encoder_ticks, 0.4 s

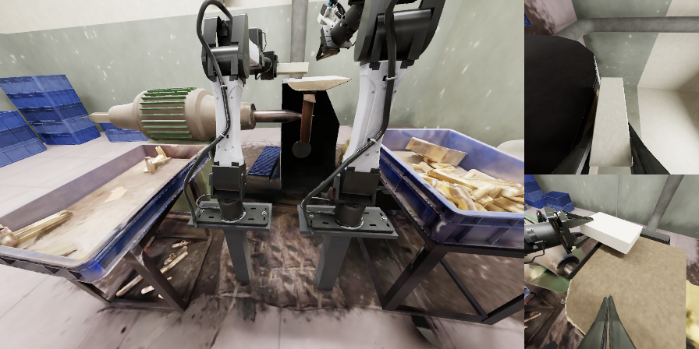R joints -7 96 112 -55 -31 -22, 443 -111 723, 72 45 -53, 52 -85 -1, 0. L joints -4 112 101 3 23 -89, 594 49 693, 89 -44 -13, 13 -3 99, 36. Camera -321 11 703, 83 13 -54, 11 -99 -6
1969,3144,3326,1423,1691,1802,0,2008,3326,3197,2080,2314,1037,36

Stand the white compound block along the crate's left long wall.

1969,3144,3326,1423,1691,1802,0,2009,3295,3214,2098,2325,1027,0
